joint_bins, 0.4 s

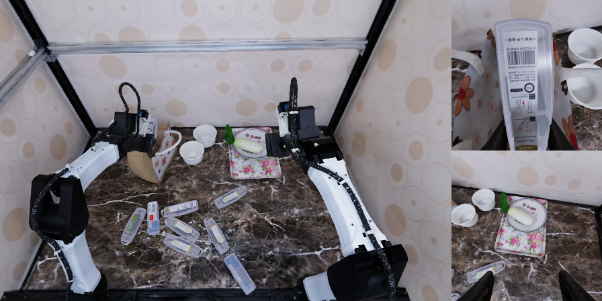R joints 10 81 86 -46 1 0, 393 -236 303, 74 12 -66, 17 -99 1, 71. L joints -9 110 87 -22 3 4, 526 225 162, 70 -14 -70, -21 -98 -1, 40. Camera -137 -69 882, 65 0 -76, -1 -100 0

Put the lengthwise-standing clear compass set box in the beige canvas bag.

128 128 128 128 128 128 194 128 125 111 143 127 129 40
